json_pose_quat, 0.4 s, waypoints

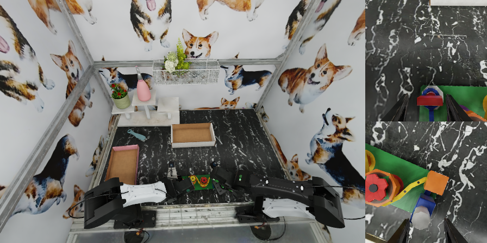R 146 -125 59, 35 14 -93, 44 -90 3, 44. L 185 122 58, 68 5 -73, 5 -100 -2, 48. Camera -121 78 895, 65 -3 -76, -4 -100 0
{"right": {"position": [0.146, -0.125, 0.059], "rotation": [0.028, -0.955, -0.226, -0.190], "gripper": 0.044}, "left": {"position": [0.185, 0.122, 0.058], "rotation": [0.018, -0.930, -0.017, -0.367], "gripper": 0.048}}

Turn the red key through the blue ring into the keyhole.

{"right": {"position": [0.152, -0.114, 0.058], "rotation": [0.053, -0.950, -0.228, -0.206], "gripper": 0.043}, "left": {"position": [0.191, 0.118, 0.052], "rotation": [0.008, -0.928, -0.015, -0.373], "gripper": 0.049}}
